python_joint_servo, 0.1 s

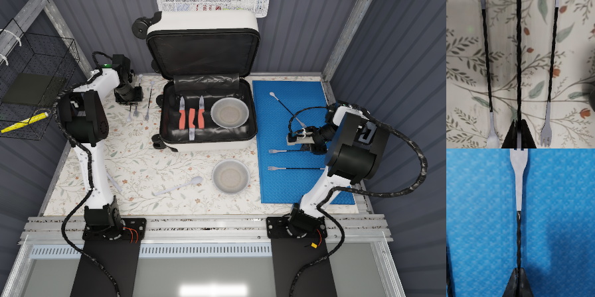R joints -23 101 62 -52 -17 -114, 293 -377 34, 11 28 -95, 99 -1 11, 3. L joints 1 132 110 -50 -1 -3, 520 316 50, 31 2 -95, 7 -100 0, 6. Camera -179 -47 827, 52 -1 -86, -1 -100 1
right.servo_j([-0.403, 1.769, 1.090, -0.905, -0.303, -1.984])
right.gripper.move(0.003)
left.servo_j([0.018, 2.303, 1.914, -0.873, -0.017, -0.049])
left.gripper.move(0.006)

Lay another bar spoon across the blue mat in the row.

right.servo_j([-0.406, 1.814, 1.085, -0.921, -0.331, -1.987])
right.gripper.move(0.000)
left.gripper.move(0.000)
